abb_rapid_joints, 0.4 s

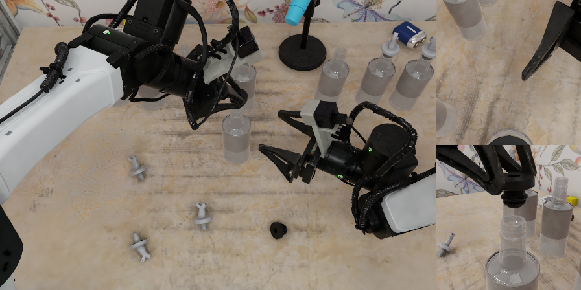R joints 17 112 35 77 -45 0, 370 -63 131, 46 89 0, 89 -46 0, 73. L joints -26 110 97 -40 32 38, 401 6 192, 23 -70 -68, -96 -27 -4, 27. Camera -8 0 705, 52 5 -85, 3 -100 -4
T_ROB_R: MoveAbsJ [17.2,111.9,35.1,76.8,-45.2,-0.2], vmax, fine, tool0;
T_ROB_R: g_MoveTo 73.5;
T_ROB_L: MoveAbsJ [-26.0,109.9,97.0,-40.3,31.8,38.2], vmax, fine, tool0;
T_ROB_L: g_MoveTo 27.2;

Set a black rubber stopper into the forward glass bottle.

T_ROB_R: MoveAbsJ [17.2,111.9,35.1,76.7,-45.2,-0.2], vmax, fine, tool0;
T_ROB_R: g_MoveTo 74.6;
T_ROB_L: MoveAbsJ [-26.1,109.8,96.6,-40.2,31.9,37.7], vmax, fine, tool0;
T_ROB_L: g_MoveTo 7.6;
